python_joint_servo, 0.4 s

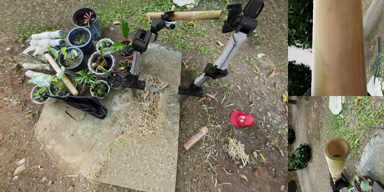R joints -17 86 130 -80 -19 67, 329 -293 953, 82 10 -56, -53 -22 -82, 94. L joints -18 119 70 65 31 61, 511 -9 762, 62 -75 24, -12 -39 -91, 55. Camera -410 110 1578, 28 3 -96, 13 -99 1
right.servo_j([-0.295, 1.502, 2.265, -1.396, -0.336, 1.162])
right.gripper.move(0.094)
left.servo_j([-0.317, 2.081, 1.230, 1.136, 0.539, 1.068])
left.gripper.move(0.055)

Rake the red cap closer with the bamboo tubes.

right.servo_j([-0.168, 1.446, 2.037, -1.198, -0.221, 1.243])
left.gripper.move(0.015)
